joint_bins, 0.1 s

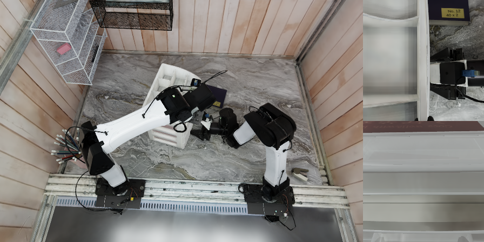R joints 33 118 35 58 -40 -17, 289 13 20, 23 92 -33, 97 -24 -2, 60. L joints -57 92 91 -66 -21 -39, 248 28 220, 50 -12 -86, -25 -97 -1, 5. Camera -166 42 934, 47 2 -88, 4 -100 0

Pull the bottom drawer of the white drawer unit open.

121 124 121 128 122 124 191 128 128 128 128 128 128 0
